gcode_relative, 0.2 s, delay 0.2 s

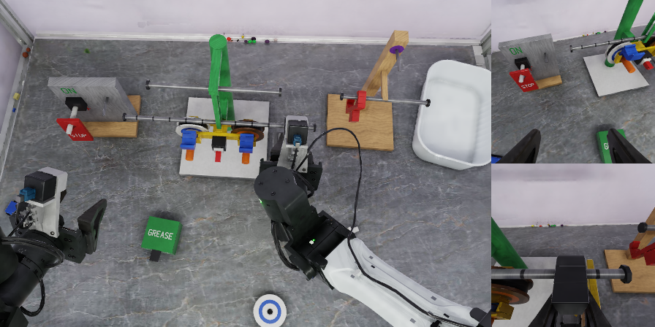R 416 -67 170, 94 -3 -34, -4 -100 0, 22. L 283 271 218, 82 -21 -52, -26 -97 -1, 66. Camera 142 2 817, 33 1 -94, 3 -100 0

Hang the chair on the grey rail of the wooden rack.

T1 G91 G1 X-18.4 Y-2.1 Z3.1 A-0.1 B-0.1 C-0.5 S10.7
T2 G91 G1 X0.0 Y-0.6 Z-0.2 A0.0 B0.0 C0.0 S65.5
